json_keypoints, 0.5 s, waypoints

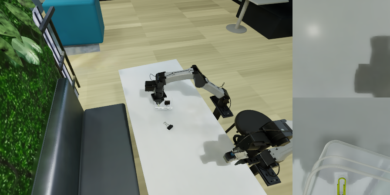R 475 -340 28, 0 0 -100, -99 -12 0, 16. L 262 226 204, 30 2 -95, 7 -100 0, 26. Camera 727 422 979, -14 -66 -74, -98 22 -1
{"right": {"points": [474.6, -339.9, 148.0, 492.6, -337.7, 28.0, 456.5, -342.1, 28.1]}, "left": {"points": [225.9, 222.9, 318.5, 263.1, 202.7, 203.8, 259.9, 248.7, 204.0]}}

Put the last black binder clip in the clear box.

{"right": {"points": [446.2, -276.6, 219.9, 495.7, -270.1, 105.5, 429.4, -285.6, 96.6]}, "left": {"points": [225.9, 222.9, 318.3, 263.1, 203.0, 203.7, 260.0, 248.5, 203.9]}}
